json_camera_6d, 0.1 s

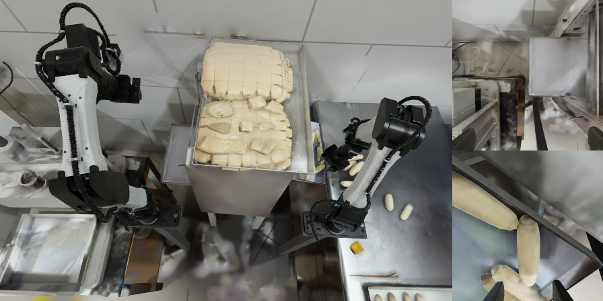R 423 63 1072, -26 42 87, 52 82 -24, 40. L -298 -159 714, 0 1 100, 100 4 0, 94. Camera 1047, 0 -46 -89
{"right": {"position": [0.423, 0.063, 1.072], "rotation": [0.810, -0.392, 0.437, 0.524, 0.818, -0.238], "gripper": 0.040}, "left": {"position": [-0.298, -0.159, 0.714], "rotation": [0.040, -0.999, 0.012, 0.999, 0.040, -0.001], "gripper": 0.094}}

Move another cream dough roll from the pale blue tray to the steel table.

{"right": {"position": [0.424, 0.064, 1.074], "rotation": [0.809, -0.393, 0.438, 0.525, 0.817, -0.239], "gripper": 0.041}, "left": {"position": [-0.298, -0.159, 0.714], "rotation": [0.040, -0.999, 0.011, 0.999, 0.040, -0.001], "gripper": 0.094}}
